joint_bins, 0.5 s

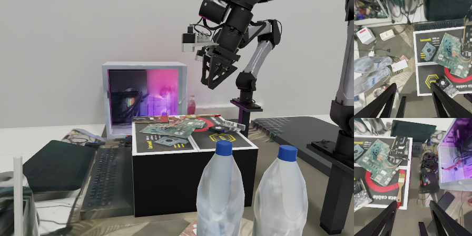R joints 28 52 39 -41 17 20, 237 -231 358, 62 2 -78, 6 -100 2, 65. L joints -23 92 86 -61 -7 -18, 353 186 417, 41 -2 -91, -7 -100 -1, 70. Camera 543 806 507, -16 -94 -29, -99 16 1

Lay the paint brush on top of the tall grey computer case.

169 145 96 173 160 157 177 112 159 143 140 123 113 192
